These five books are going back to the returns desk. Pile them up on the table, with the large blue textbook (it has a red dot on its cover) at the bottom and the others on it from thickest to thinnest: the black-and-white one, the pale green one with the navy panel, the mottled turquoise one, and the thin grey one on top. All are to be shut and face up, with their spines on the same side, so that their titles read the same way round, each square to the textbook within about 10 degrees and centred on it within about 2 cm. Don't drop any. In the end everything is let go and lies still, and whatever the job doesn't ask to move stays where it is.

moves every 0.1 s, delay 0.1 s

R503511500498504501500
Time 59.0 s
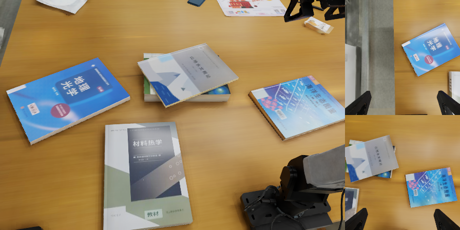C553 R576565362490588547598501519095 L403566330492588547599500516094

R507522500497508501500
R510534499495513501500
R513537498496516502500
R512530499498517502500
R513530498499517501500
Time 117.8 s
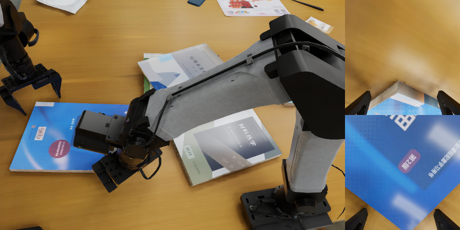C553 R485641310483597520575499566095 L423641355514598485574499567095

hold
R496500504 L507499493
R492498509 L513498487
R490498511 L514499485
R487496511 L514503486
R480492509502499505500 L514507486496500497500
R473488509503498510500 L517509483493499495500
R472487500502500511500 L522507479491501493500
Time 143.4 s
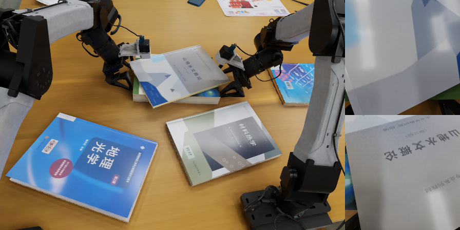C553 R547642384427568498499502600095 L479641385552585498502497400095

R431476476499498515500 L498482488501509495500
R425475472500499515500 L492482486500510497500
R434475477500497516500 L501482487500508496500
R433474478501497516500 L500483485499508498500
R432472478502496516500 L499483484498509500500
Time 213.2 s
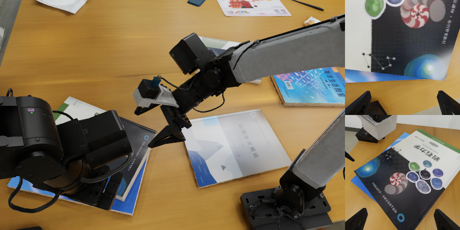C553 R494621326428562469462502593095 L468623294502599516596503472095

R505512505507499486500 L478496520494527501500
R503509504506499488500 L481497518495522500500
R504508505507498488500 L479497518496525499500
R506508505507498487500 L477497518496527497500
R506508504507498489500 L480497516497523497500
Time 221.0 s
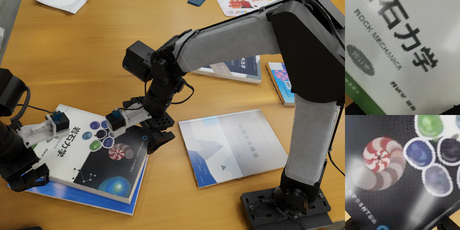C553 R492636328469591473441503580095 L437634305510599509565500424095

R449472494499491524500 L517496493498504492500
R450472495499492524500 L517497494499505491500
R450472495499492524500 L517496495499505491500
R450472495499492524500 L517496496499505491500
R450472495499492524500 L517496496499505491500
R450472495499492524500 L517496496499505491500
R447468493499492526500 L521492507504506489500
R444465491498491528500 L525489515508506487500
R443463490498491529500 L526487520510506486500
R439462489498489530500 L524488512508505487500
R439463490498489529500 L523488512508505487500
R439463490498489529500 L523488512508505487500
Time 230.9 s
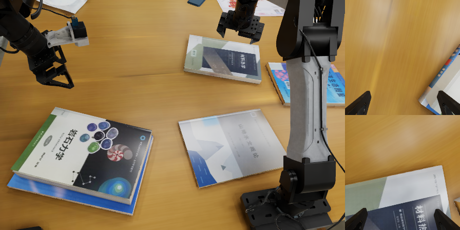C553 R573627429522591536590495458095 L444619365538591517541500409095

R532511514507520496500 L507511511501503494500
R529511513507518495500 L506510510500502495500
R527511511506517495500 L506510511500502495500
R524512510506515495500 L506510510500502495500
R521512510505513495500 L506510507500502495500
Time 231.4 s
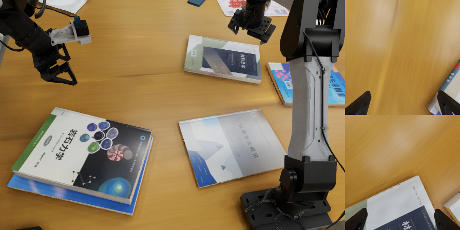C553 R582627432529589536581498441095 L444621369540590518540501408095

R517512509504511495500 L506509504499502496500
R518512509504510495500 L506508504499501496500
R517512507503510495500 L506508505499501496500
R518512506503510495500 L506509504499501496500
R518512507503510495500 L506509505499502496500
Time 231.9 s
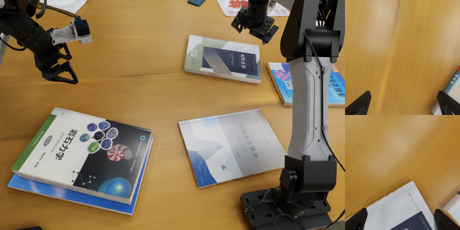C553 R586627433531588536576500435095 L445621370540590519539501408095

R517512506503509495500 L506509504499502496500
R515513506502507495500 L506509503499501496500
R512513505502506495500 L506508501498501496500
R510513505501505494500 L506508500498501496500
R508513505501504494500 L506508500498501496500
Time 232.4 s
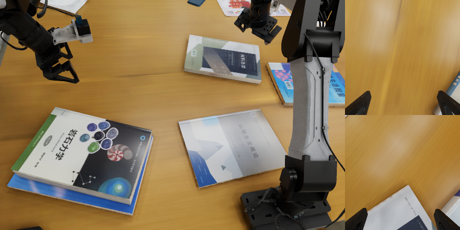C553 R588627434532587536573501432095 L445621371541589519538502408095

R508512505501504494500 L506508499498501496500
R508512504501504495500 L505507500498501496500
R508511504501504496500 L503504500
R505506503501503497500 L502501500
R503500503502502498500
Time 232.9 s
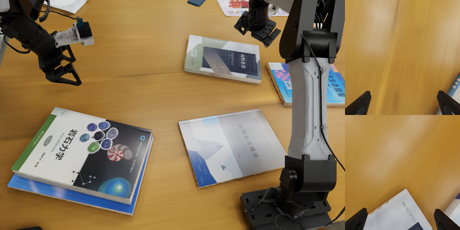C553 R590631434537586535571498430095 L446624371544588516537498407095

R501497502
R501497502
R500498500
hold
R499499498
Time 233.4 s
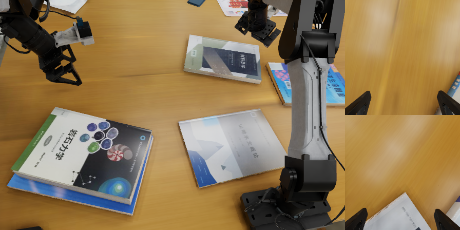C553 R591631435539585536570498429095 L446623371545588516537498407095

R499499498
R499499498
R499499498
hold
R499499499
R499498499
R499497500
R499497500
R500497500
R500497500
R499497500
R499508502498499503500
R500516503496499506500
R500521504495499507500
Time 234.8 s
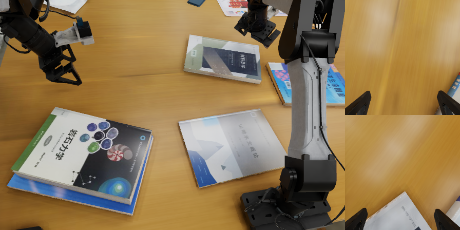C553 R590630435537586536571499429095 L446623371545588516537498407095

R502529505495499505500
R502538500493499503500
R500539498493499501500
R499533499495499501500
R500527501496499500500
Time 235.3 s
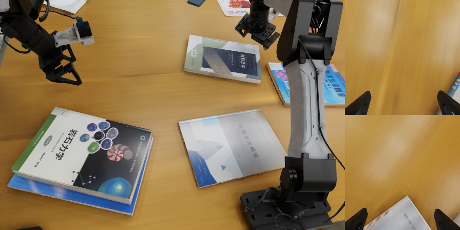C553 R591636436533588533570500429095 L446623371545588516537498407095

R500522503
R501524502497499500500
R501526500496499500500
R501526499496499500500
R501525499496499500500
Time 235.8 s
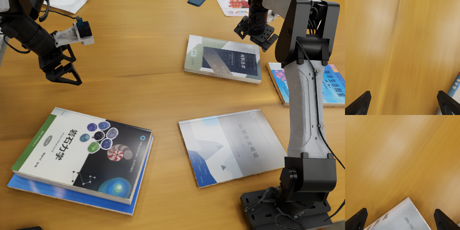C553 R591637437533588533570500429095 L446623371545588516537498407095

R501524500496499500500
R501522500497499500500
R501520500497499500500
R501519500497499500500
R501518500497499500500
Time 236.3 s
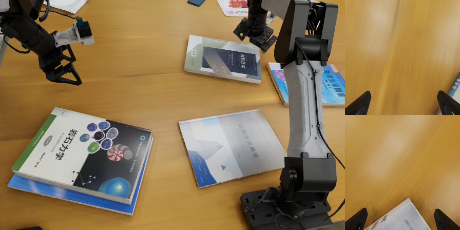C553 R591639437533589532570500429095 L446623371545588516537498407095

R501516500
R500510500
R500504501
R500504500
R500504499
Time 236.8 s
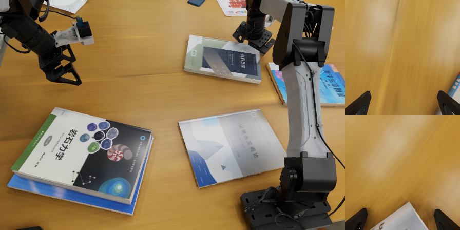C553 R591642437532589531571499430095 L446624371545588516537498407095

R500503498
R500504498
R493497493
R486490488501500500500
R485491487
R486491486
R479495484496499502500
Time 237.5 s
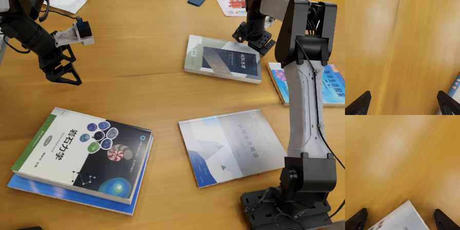C553 R591642436533588533570500429095 L446624371545588516537498407095

R472500478491499506500
R465505472487498509500
R458509466483497511500
R450508461482497512500
R443508457482499514500
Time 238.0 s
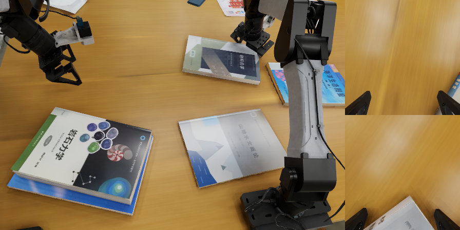C553 R587642433530591529569500428095 L446624371545588516537498407095

R437508452482501514500
R443508456483500513500
R437508451482501515500
R444508455483500514500
R439506450482501516500
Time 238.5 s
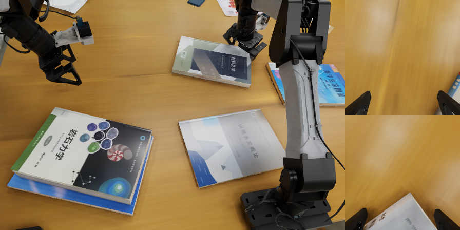C553 R578642428526594523566500425095 L446624371545588517537498407095

R433505446481502517500
R440505450482501516500
R447505455484499514500
R445504453484500514500
R441502448483502516500
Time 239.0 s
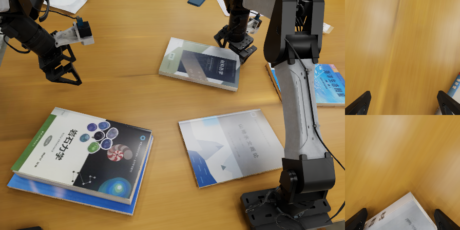C553 R569642423520597517563501422095 L446624371545588517537498407095

R444502451483501515500
R449502455484499513500
R446501453484500514500
R442499449483502515500
R447499452484501514500
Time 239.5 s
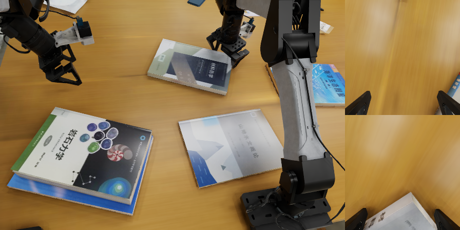C553 R560642417513599511560502420095 L446624371545588517537498407095

R440498448483501515500
R436497445483502516500
R445496450485502514500
R454496455486501513500
R452496454486501513500
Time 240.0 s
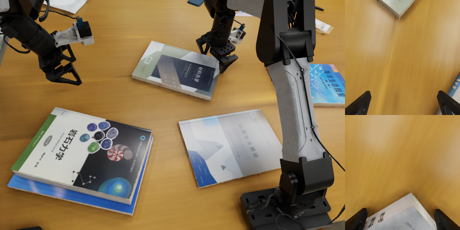C553 R547642410504600505557502418095 L446624371545588517537498407095

R448495451485502515500
R450495454486502514500
R443494450486502514500
R439493449486503514500
R446493453487502513500
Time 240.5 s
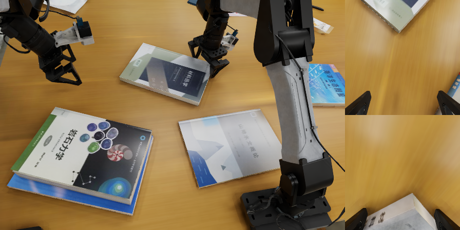C553 R538642403496600500553502415095 L446624371545588517537498407095

R444493452488502512500
R442492452490503512500
R451493456491503510500
R447492455491503509500
R444493455492504508500
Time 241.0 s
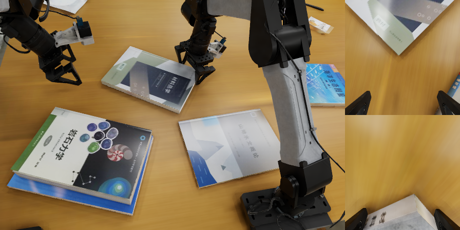C553 R526642395491599496550501414095 L446624371545588517537498407095

R452492460493503507500
R449492458494503507500
R448492457494504507500
R453492460495504506500
R500500500500500500500
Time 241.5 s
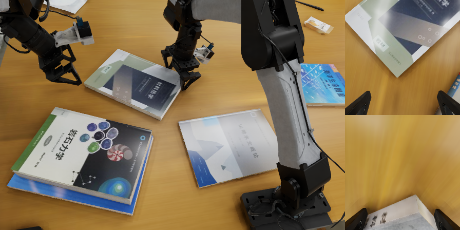C553 R517642389489599495547500412095 L446623371545588517537498407095

R500500500500500500500
R503499503
hold
hold
R495494492497499502500
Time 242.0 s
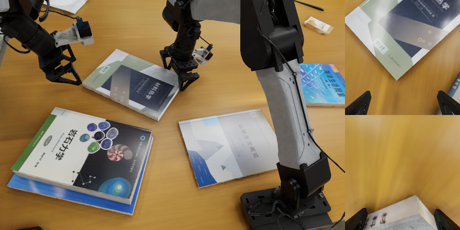C553 R515642388488599494547500412095 L446623371545588517537498407095

R490490484495498505500
R479490477495500505500
R470491471496502504500
R466491468496503503500
R463491466496503503500
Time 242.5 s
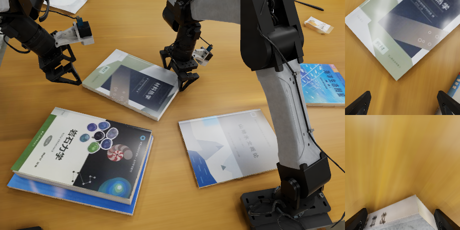C553 R514642387488599494545500411095 L446623371545588517537498407095

R468491470496501503500
R477491476496500503500
R494491484497501502500
R505492491498501501500
R510492493498501500500
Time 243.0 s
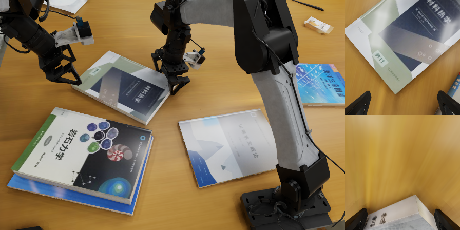C553 R508642384488599494544500410095 L446623371545588517537498407095

R511492493
R512491493
R514490493
R514489493
R513482493
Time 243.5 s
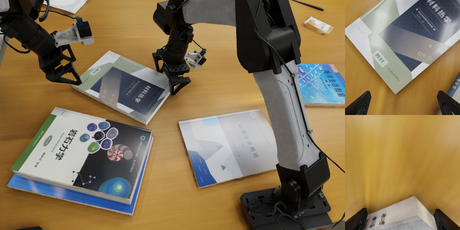C553 R509642384485599493543500410095 L446623371545588517537498407095

R511474493
R510475493
R507475494
R505475496
R505476497
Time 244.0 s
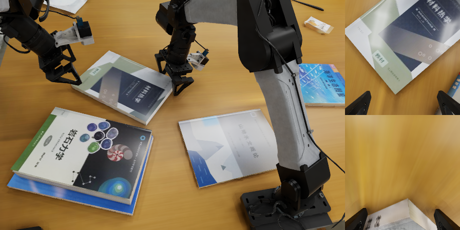C553 R511642383487599490544497410095 L446623371545588517537498407095

R504476497
R504476497
R503478499
R501483500
R501493500
